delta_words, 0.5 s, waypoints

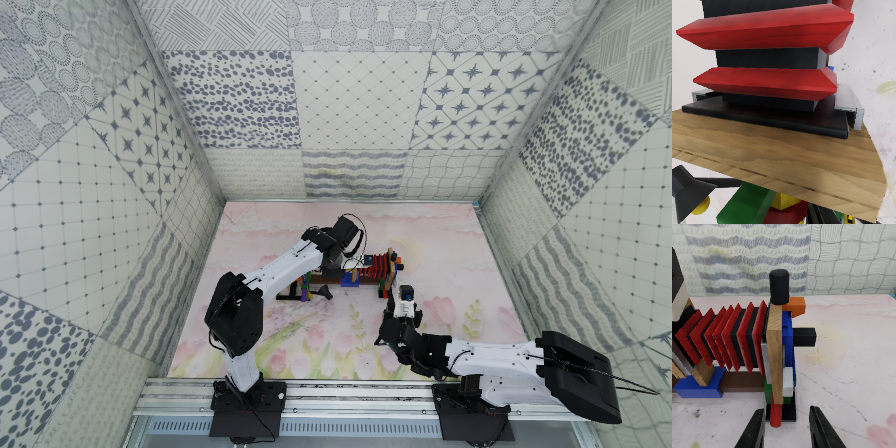R 180 759 336, 1 27 96, 100 0 -1, 30. L 2 767 440, 12 94 33, -2 34 -94, 33. Camera 906, 0 78 62, 100 0 0

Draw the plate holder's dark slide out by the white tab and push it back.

R left 4 down 1 away 20 tipaway 2 tipleft 2 open 1 L left 2 up 2 tipnear 1 close 33
